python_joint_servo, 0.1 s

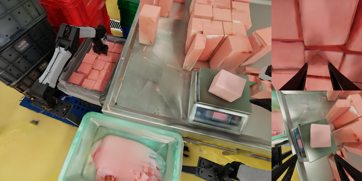R joints -8 85 96 -89 -33 -87, 280 -385 248, 25 52 -82, 97 -18 18, 94. L joints 1 170 129 -44 0 -7, 526 456 -223, 9 1 -100, 14 -99 0, 55. Camera -81 -73 705, 40 16 -90, 37 -93 0
right.servo_j([-0.132, 1.476, 1.682, -1.560, -0.578, -1.522])
right.gripper.move(0.094)
left.servo_j([0.026, 2.963, 2.253, -0.768, -0.007, -0.114])
left.gripper.move(0.055)

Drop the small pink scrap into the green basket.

right.gripper.move(0.095)
left.servo_j([0.026, 2.980, 2.264, -0.759, -0.007, -0.114])
